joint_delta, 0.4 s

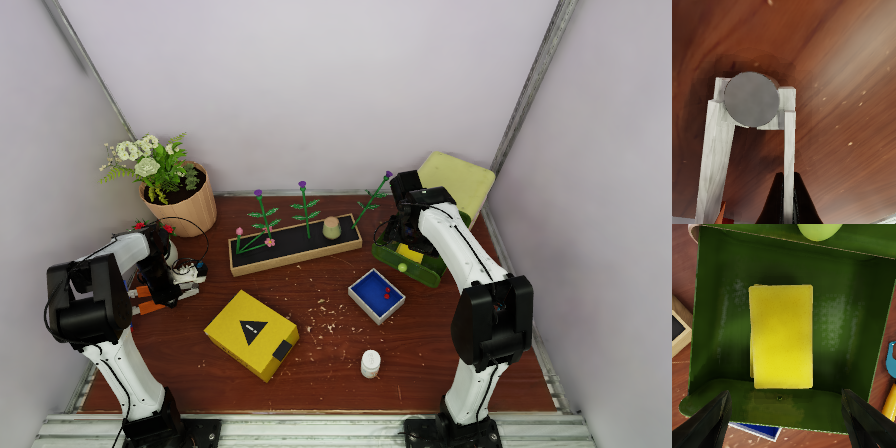R joints 13 103 96 -64 14 36, 399 -252 172, 30 -17 -94, -43 -90 2, 84. L joints 15 113 77 -60 -5 68, 314 401 26, -14 5 -99, -80 -59 8, 4. Camera -113 -69 877, 64 2 -77, 0 -100 -2

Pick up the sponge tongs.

R496510507502485492499 L498484512517498496496
